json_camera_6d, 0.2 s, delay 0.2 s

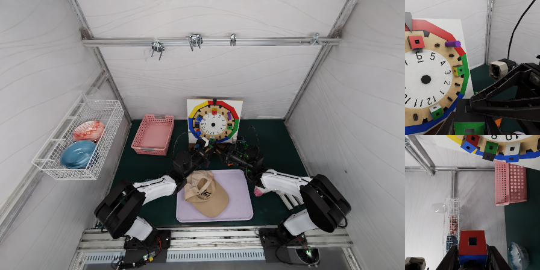R 63 56 787, -83 -42 37, 1 65 76, 35. L 44 56 787, 69 -56 46, 72 53 -45, 25. Camera 881, 0 -64 -77
{"right": {"position": [0.063, 0.056, 0.787], "rotation": [0.559, -0.637, 0.531, 0.014, 0.647, 0.762], "gripper": 0.035}, "left": {"position": [0.044, 0.056, 0.787], "rotation": [-0.004, -0.640, -0.768, 0.720, 0.531, -0.447], "gripper": 0.025}}

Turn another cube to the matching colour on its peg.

{"right": {"position": [0.064, 0.055, 0.786], "rotation": [0.562, -0.637, 0.527, 0.007, 0.641, 0.767], "gripper": 0.035}, "left": {"position": [0.044, 0.056, 0.787], "rotation": [-0.005, -0.640, -0.768, 0.720, 0.531, -0.447], "gripper": 0.015}}
